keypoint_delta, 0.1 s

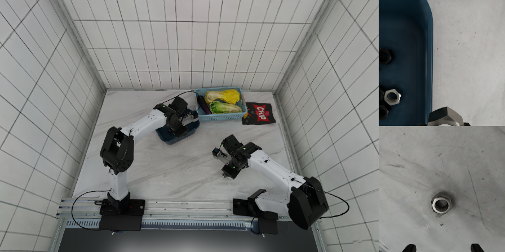R 191 909 338, -10 99 8, 62 0 78, 44. L -31 867 528, 31 93 18, 52 -1 -85, 24. Camera 992, 0 84 55, 100 0 0

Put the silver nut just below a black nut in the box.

R499508501497501497503501504 L502503509486500521511500480
